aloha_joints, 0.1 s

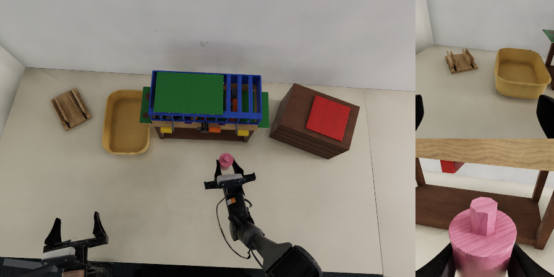R joints 43 110 -35 35 -57 -10, 377 -83 102, 92 23 -31, 23 -97 -1, 43. L joints 12 -1 0 2 19 -3, 174 332 189, 95 21 -22, 21 -98 2, 99. Camera 195 -3 1002, 28 -2 -96, 5 -100 3
[0.205, -0.018, 0.004, 0.026, 0.324, -0.044, 1.00, 0.752, 1.921, -0.603, 0.603, -0.996, -0.172, 0.44]

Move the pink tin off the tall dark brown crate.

[0.205, -0.018, 0.004, 0.026, 0.324, -0.044, 1.00, 0.824, 1.987, -0.665, 0.644, -1.025, -0.186, 0.00]
